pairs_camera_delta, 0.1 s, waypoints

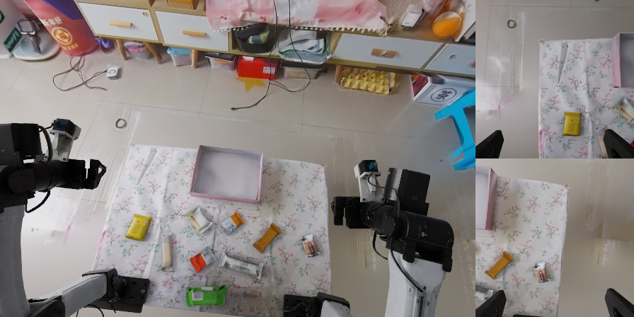R 290 119 652, -1 0 100, 100 0 1, 95. L -386 23 651, 3 -8 100, 99 12 -2, 95. Camera 920, 2 -41 -91

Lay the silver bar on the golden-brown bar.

R: position x=-31 y=+20 z=+9 rotation rx=-1.2 ry=-3.5 rz=-8.1 grip=-31
